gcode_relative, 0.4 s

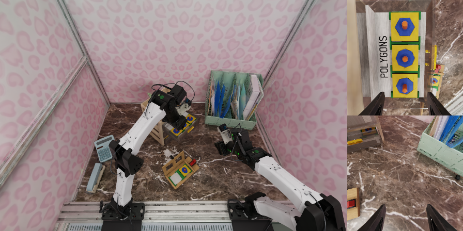R 301 -198 153, 67 24 -71, 40 -91 7, 63. L 346 40 262, 23 -23 -94, -69 -72 1, 61. Camera -117 55 887, 64 1 -77, 0 -100 -1

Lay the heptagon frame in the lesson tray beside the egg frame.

T1 G91 G1 X0.0 Y0.0 Z0.0 A0.0 B0.0 C0.0 S63.9
T2 G91 G1 X0.1 Y-0.3 Z-11.6 A0.1 B-0.3 C0.0 S62.1
